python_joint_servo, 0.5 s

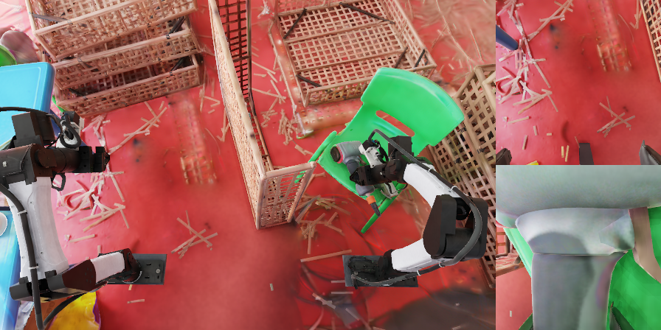R joints -4 95 52 -35 -23 -14, 315 -355 32, 22 38 -90, 26 -91 -33, 48. L joints 13 77 98 -86 7 12, 267 448 297, 44 -1 -90, 1 -100 1, 92. Camera -55 11 1032, 38 2 -92, 1 -100 -1
right.servo_j([-0.071, 1.661, 0.907, -0.608, -0.402, -0.249])
right.gripper.move(0.048)
left.servo_j([0.235, 1.343, 1.704, -1.494, 0.114, 0.204])
left.gripper.move(0.092)

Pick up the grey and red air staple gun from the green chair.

right.servo_j([-0.074, 1.539, 1.109, -0.951, -0.404, -0.254])
right.gripper.move(0.004)
